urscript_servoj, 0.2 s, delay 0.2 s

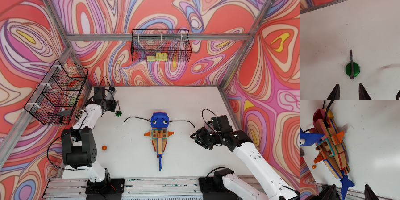R joints 13 53 45 -52 -25 52, 200 -182 156, 32 52 -79, -42 -67 -61, 40. L joints 4 96 72 -27 10 17, 446 304 151, 62 -14 -77, -28 -96 -5, 27. Camera -116 69 891, 63 -1 -78, -1 -100 0
servoj([0.2356, 0.9322, 0.7767, -0.9121, -0.4380, 0.9047]) # right
rq_move(145) # right
servoj([0.0654, 1.6676, 1.2484, -0.4734, 0.1787, 0.3050]) # left
rq_move(179) # left

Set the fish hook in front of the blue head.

rq_move(146) # right
servoj([0.0676, 1.7369, 1.1881, -0.2629, 0.2436, 0.2534]) # left
rq_move(181) # left
